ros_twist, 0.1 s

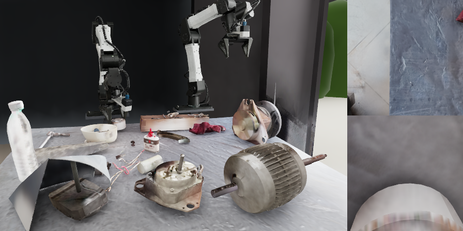R 244 -202 49, 14 7 -99, 46 -89 0, 67. L 255 339 310, 45 -2 -90, -1 -100 1, 94. Camera 1408 -282 369, -93 26 -26, 27 96 0

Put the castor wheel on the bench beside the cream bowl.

right_twist: {linear: {x: 0.002, y: -0.004, z: 0.006}, angular: {x: 0.00, y: 0.00, z: 0.00}}
right_gripper: {position: 0.053}
left_twist: {linear: {x: 0.000, y: 0.000, z: 0.000}, angular: {x: 0.00, y: 0.00, z: 0.00}}
left_gripper: {position: 0.094}
